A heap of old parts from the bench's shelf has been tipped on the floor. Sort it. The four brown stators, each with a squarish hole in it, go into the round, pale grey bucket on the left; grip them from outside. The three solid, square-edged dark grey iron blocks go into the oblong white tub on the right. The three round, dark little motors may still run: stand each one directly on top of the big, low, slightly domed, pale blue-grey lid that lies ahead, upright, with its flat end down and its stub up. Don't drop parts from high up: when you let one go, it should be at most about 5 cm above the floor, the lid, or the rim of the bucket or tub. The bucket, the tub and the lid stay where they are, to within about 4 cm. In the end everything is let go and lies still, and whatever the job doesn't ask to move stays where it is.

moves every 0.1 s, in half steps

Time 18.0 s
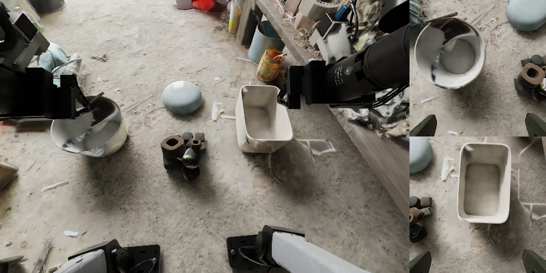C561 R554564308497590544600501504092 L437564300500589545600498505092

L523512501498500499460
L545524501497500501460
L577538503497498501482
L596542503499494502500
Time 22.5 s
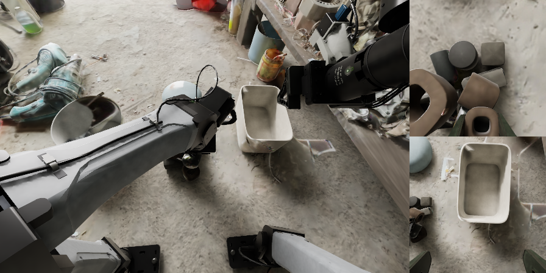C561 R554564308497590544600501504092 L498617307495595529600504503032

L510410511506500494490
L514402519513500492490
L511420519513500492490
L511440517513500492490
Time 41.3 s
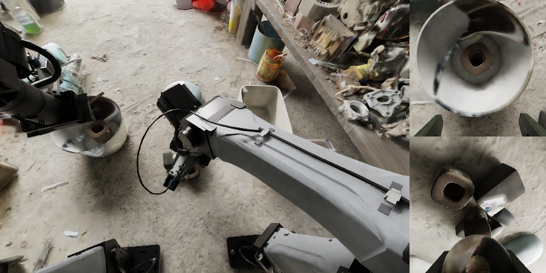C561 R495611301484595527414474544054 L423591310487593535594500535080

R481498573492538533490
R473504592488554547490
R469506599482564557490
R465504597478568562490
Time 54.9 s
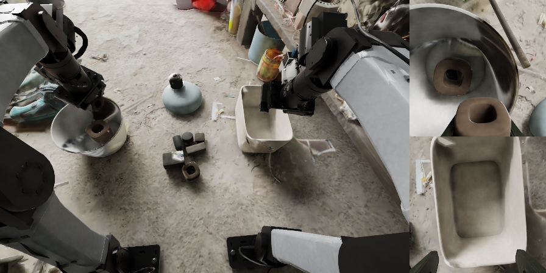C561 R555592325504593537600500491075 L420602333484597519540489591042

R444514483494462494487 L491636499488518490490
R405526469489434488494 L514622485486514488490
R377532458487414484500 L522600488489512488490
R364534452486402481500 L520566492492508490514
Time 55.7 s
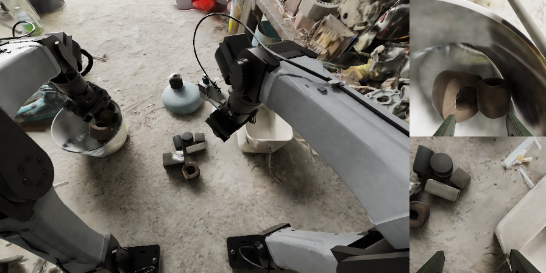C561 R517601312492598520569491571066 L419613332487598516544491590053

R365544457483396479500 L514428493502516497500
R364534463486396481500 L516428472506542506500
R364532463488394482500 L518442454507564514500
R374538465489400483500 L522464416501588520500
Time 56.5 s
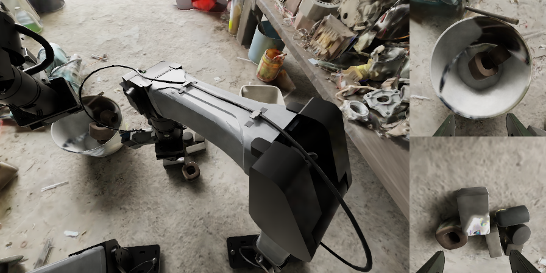C561 R482614302498600502487498599066 L420585312479590539587499549053

R493532493496484495500 L520546477486546500500
R496526488496490495500 L519558496484528492500
R497524491496492495500 L518562498483518489500
R497524491496494495500 L517558499486512488500
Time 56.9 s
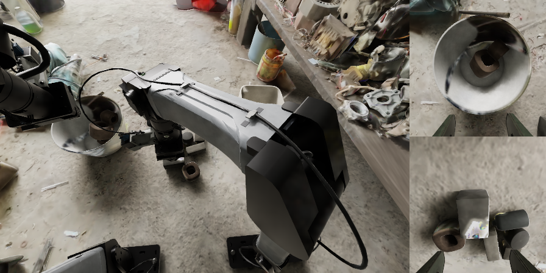C561 R482614302499600502484498599066 L421585311481590540593503538053

R498524492496494495500 L516558498487510487500
R498520492496496495500 L513550499489508488500
R501512496 L509532501491504492500
R501504498 L506514502
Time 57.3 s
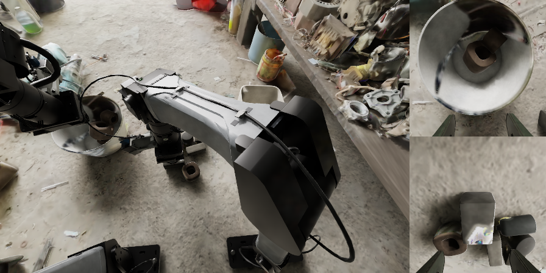C561 R481617301500600500482500598066 L423591310487593535594500534053

R500502500 L502504501
hold
hold
hold
R500522500500498500500
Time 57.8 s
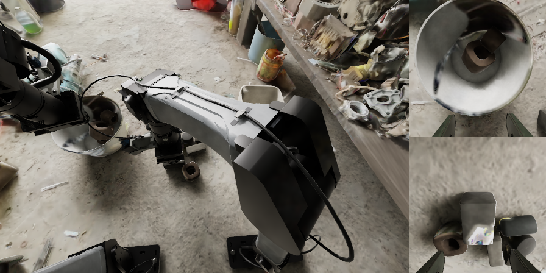C561 R481618301500600500482500598066 L423591310488593535594500534053

R500544500
R504560498498496499500
R505564496
R505552496
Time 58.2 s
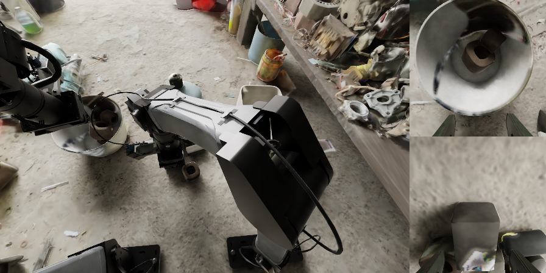C561 R481627301500600501480499598066 L423591310488593535594500534053

R505538496
R504530498
R501528498
R503520499
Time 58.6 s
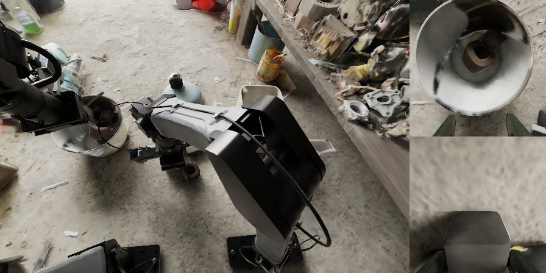C561 R481633301500600500480500598066 L423591310488593535594500534053

R503510499
R500502500500500500460
R500500500500500500460
R500500500500500500460
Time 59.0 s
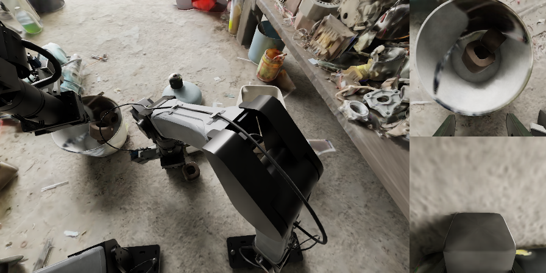C561 R481634301500600500480500598046 L423591310488593535594500534053

R500500500500500500460
R500500500500500500460
R500486500
R500474500
R500448500
R498422503
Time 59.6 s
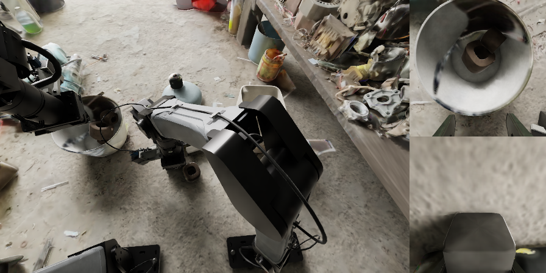C561 R483633299503600498480503598046 L423591310488593535594500534053

R492402509504500505490
R480390520510500511490
R474404526513500516490
R474420526515500517490
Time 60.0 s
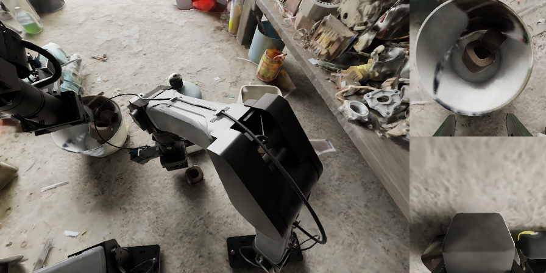C561 R484628298507600494480508598046 L423591310488593535594500534053

R476430522515500517490
R476430522515502517490
R476430522515502517490
R476430522515502517490
R479436522515502517490
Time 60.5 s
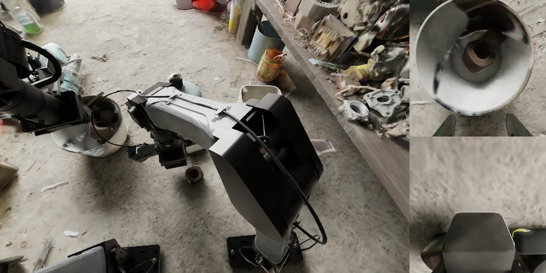C561 R483625300505600496479505598046 L423591310488593535594500534053

R485446516513502513490
R492460509508500510490
R494478506506500506490
R499494502
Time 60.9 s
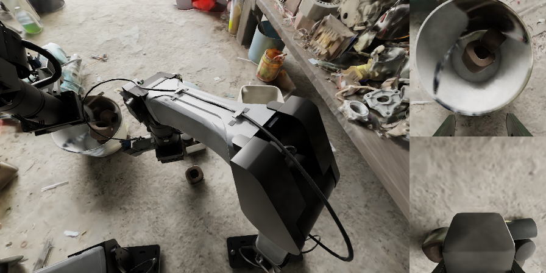C561 R481619301500600501479499598046 L423591310488593535594500534053

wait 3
R526488515499510502490
R550474530501520503490
R580446553506538509490
R600424570512552515490
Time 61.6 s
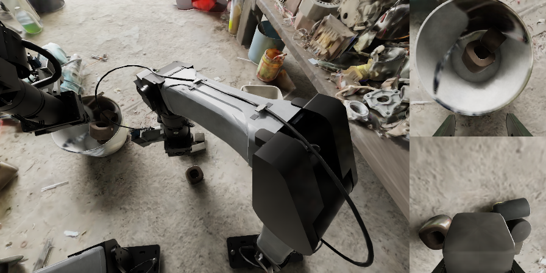C561 R489614307498600502491498600046 L423591310488593535594500534053

R614408577514560519490
R618404580514564519490
R617410584513564520490
R616416593516564523490
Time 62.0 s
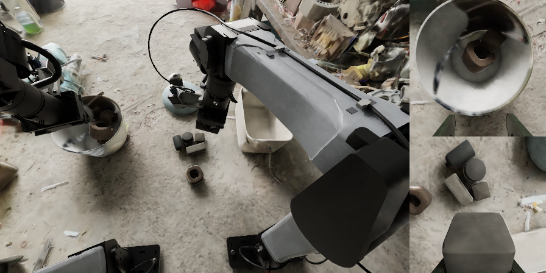C561 R512598319493599511527491596046 L423591310488593535594500534053

R623446605516562523490
R629476613516562523490
R632500616513562523490
R633518618512562525490
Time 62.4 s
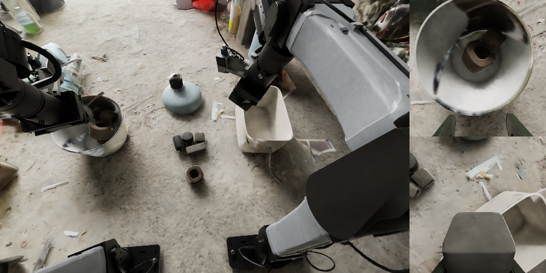C561 R537591336491596526561485578046 L423591310488593535594500534053

R622570606507562526490
R611610590504562527490
R565652554499548523490
R525686516490534522490
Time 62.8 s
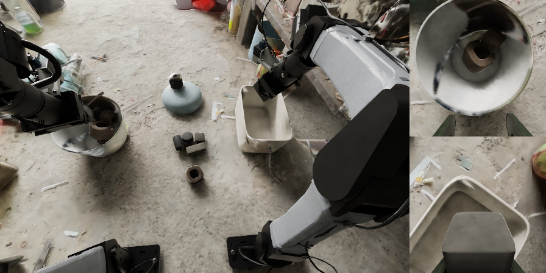C561 R557602350494591540583482553046 L423591310488593535594500534053

R494690494484518521490
R483676489485508516490
R483624496492504512490
R484584502497500508490
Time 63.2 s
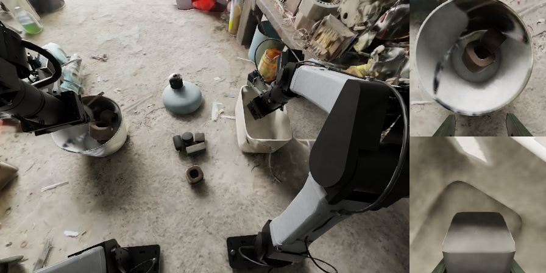C561 R557624349493593536586488549046 L423591310488593535594500534053

R483550503499498509514 L524508506498514496500
R485538505497498508513 L549516513494528494500
R486518503497500508511 L586530523489550491500
R494504494493502507500 L613538531486568488500
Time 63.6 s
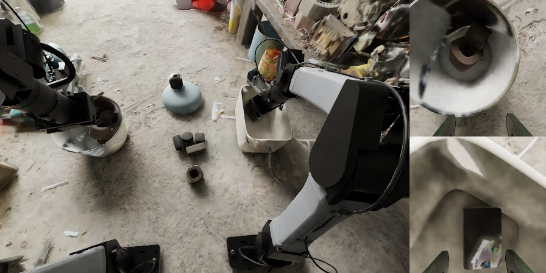C561 R556622351492591541586486549058 L431595312495595532598498521053

R495476489491502506500 L636544537484582485500
R493460488491502506500 L645546538482590483500
R493450488491510506500 L651546539482594481500
R493450486490518508500 L652546538483596479500
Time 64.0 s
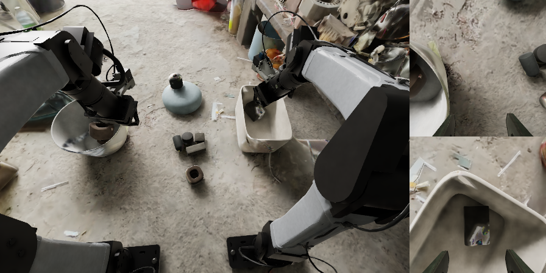C561 R556606350492590542587486547058 L453603319515598517597489478053

R493462452485540512500 L652544538484596477500
R491472422483560515500 L653544533485596476500
R498486398483574518500 L639546529488590478500
R505502383481582518500 L623548524490582479500
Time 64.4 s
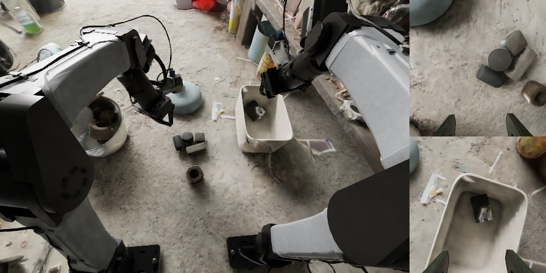C561 R554588338496588547597492523058 L476611325527596495575476439053

R510532394476574518500 L587552509495558482500
R510546416475564517500 L561556502498538484500
R509564451473544511500 L532536495499522490500
R506576476474528507500 L519524489497512493500
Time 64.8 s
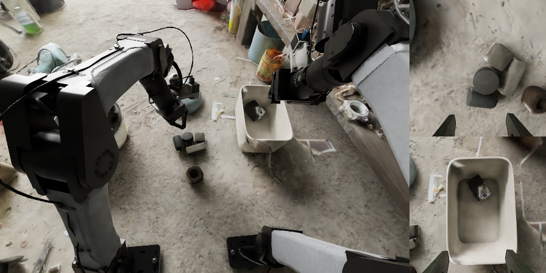C561 R555581326502588548600500495058 L485616327530595489562472427053

R504582491474514502500 L512520486496508495500
R504582491473508501500 L512520486496508495500
R503580492476506501500 L510520485494506494500
R503578492476504501500 L510518485494506494500
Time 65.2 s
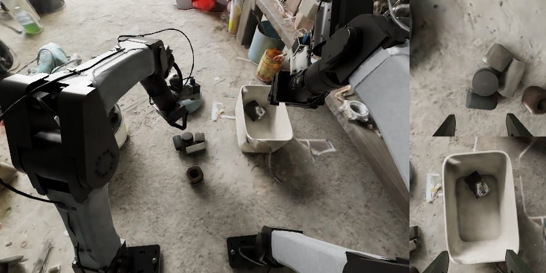C561 R555585325503590544600501491058 L485618326531594488560471426053

R502568497478502500500 L509514487495506497500
R501548503484502499500 L507510493
R501530503491500499500 L505506496
R502514501 L501504498
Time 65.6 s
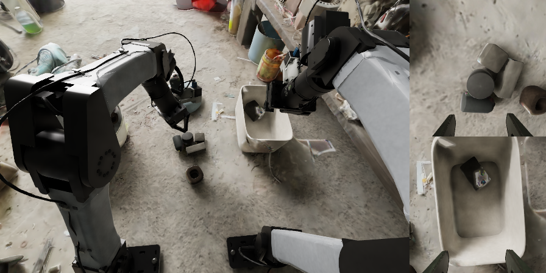C561 R555591325504592538599500490058 L486619325532594486558469425053

R502504501
hold
hold
L507522497
L513542494
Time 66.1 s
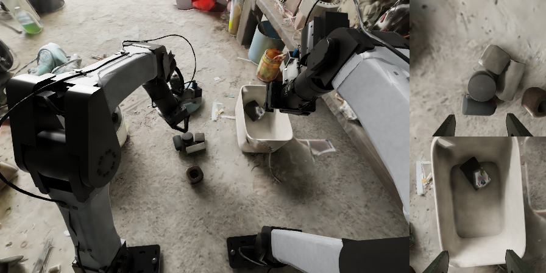C561 R555591325504592538599500490058 L487621326532594487558470424053

L518556490
L520556487
L517546489496496499500
L511534490496494499500
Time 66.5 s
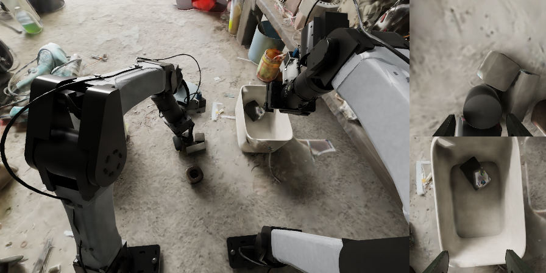C561 R555591325504592538599500490058 L490630324532594486556469423054

L511526495497494501500
L511524495
L508516496
L504508498
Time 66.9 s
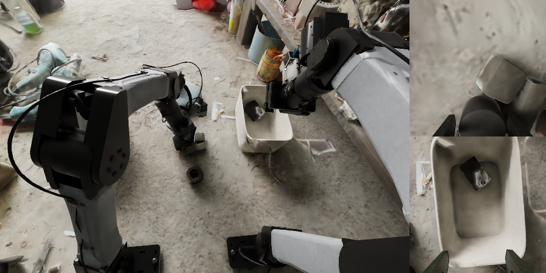C561 R555591325504592538599500490058 L491634323532594486557469424054

L500502500500494500460
L501500503500496500460
L500498500499496502460
L500498500499496502460
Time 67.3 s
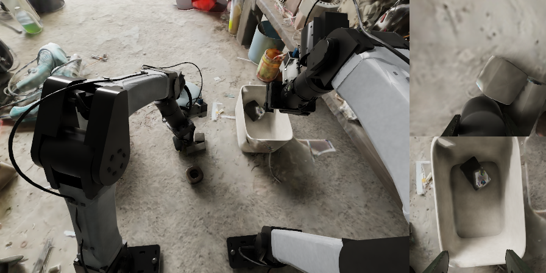C561 R555591325504592538600500490058 L491634323532594486557469424042

L500498500500496500460
L500486500
L500474500
L500448500
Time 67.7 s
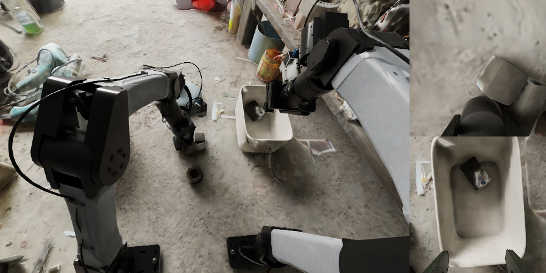C561 R555591325504592538600500490058 L491634323532594485558468425042

L501422503
L502404508
L505394522514500497490
L506408530519500496490
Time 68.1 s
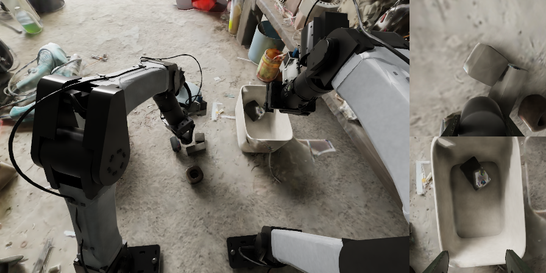C561 R555591325504592538600500490058 L491628320530593479559464428042

L507424529519500496490
L506436523518500495490
L506440520517500497490
L506440520518500495490
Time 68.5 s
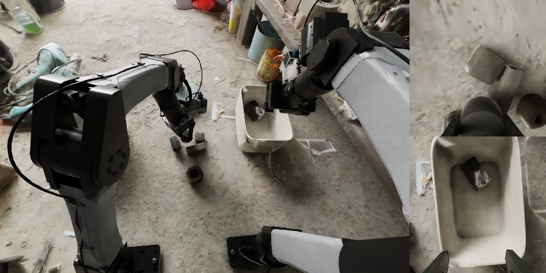C561 R555591325504592538600500490058 L491627321530593480559465427042

L506440520517500497490
L505446518515500495490
L504462512512500496490
L502486504
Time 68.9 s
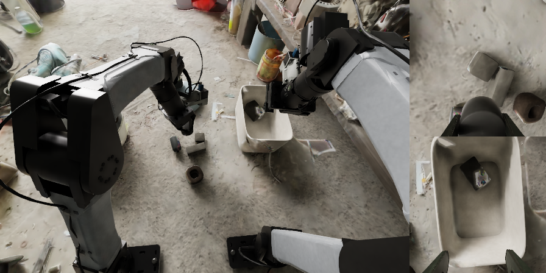C561 R555591325504592538600500490058 L491619323532594487558470425042

hold
L501508498
L500506500
L501508498
L501506498
L501506498
L499506497
L499506497
L499506497
L499506497
L499506497
L499506497
L499506497
L499506497
L499506497
L499506497
R472500506493508517506 L496498507507486493490
R446500510490514534506 L491490513517470485490
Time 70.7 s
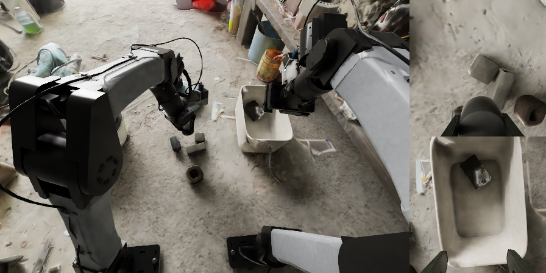C561 R554593325502594535599502489062 L492621324534593490559470425042

R409496519483524558500 L486470522528452473490
R379482528484532576500 L477436531538436460490
R359476532482538586500 L473416537544430448490
R350474528477540593500 L474418533540430440490
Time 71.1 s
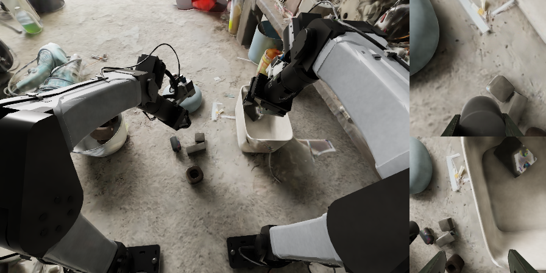C561 R538595328475593526591532473063 L489616331550582526574475438042

R347472526475542596500 L475428527533438431490
R345468528474542598500 L477436523529444426490
R345470520470540600500 L475434524528456418490
R347482507459538602500 L473430523530464414490
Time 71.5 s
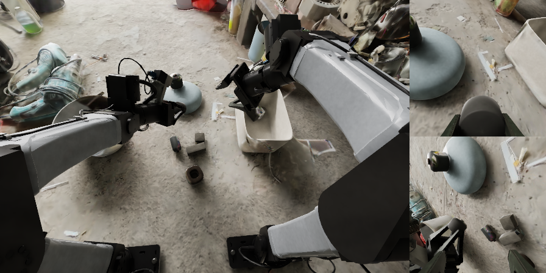C561 R516593337441574532561567457063 L484608339563547562578461450042

R360492499452532595500 L474432521525478418490
R374492491449528589500 L476446518519490424490
R397502490454520566500 L485482509501496448490
R418514487457512544500 L489512498485498468490
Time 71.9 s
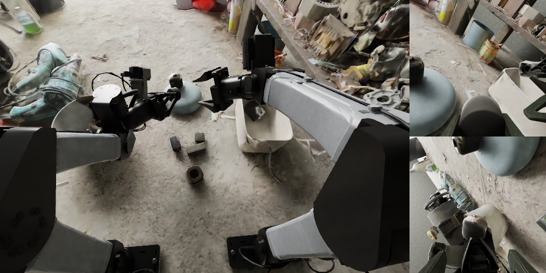C561 R497593340420550534525578443063 L481599343569514571565445448042

R448512488467506524500 L493506496488498485490
R473510490477504513500 L493486503500496493490
R489502491486502507500 L491484506505496496490
R490498493492500504500 L488484507506494499490
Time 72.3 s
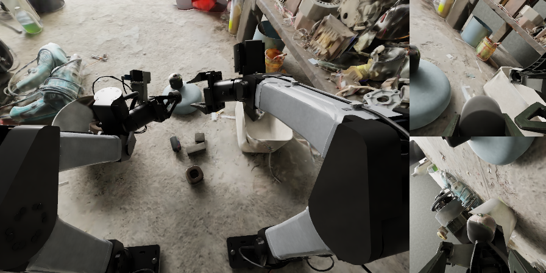C561 R493594339418548532518574435063 L482600342570513570562439450042

R491498492495498504500 L488490507503494499490
R491498492495498504500 L491494506
R493498493 L494494506
R495498497 L495494504
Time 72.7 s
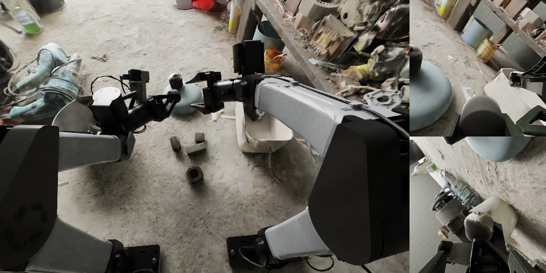C561 R493594339417547530517573433063 L481600342570513571562439450042

R497498498 L495494504
L496494502
L499494502
L500494500
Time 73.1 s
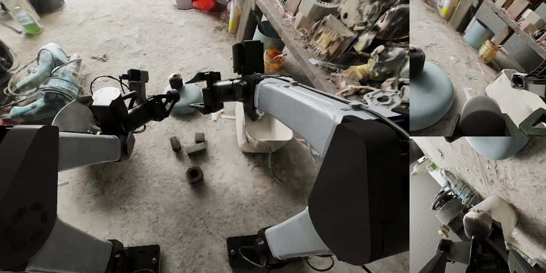C561 R492594338417547530517572433063 L480600343568513572563439451042

L500494500
L501494498
L501494498
L501494498
L501494498
L501494498
L501496498
hold
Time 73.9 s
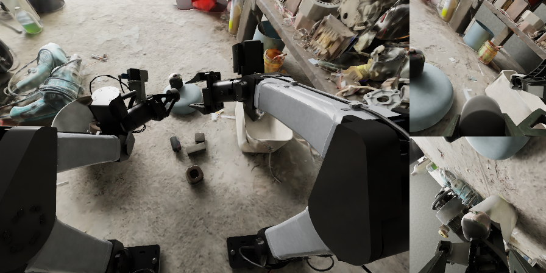C561 R492594338417547530517572433063 L480599343568513572563440451042

hold
hold
R483508508501498498500
R467516514 L502502501
R471512515
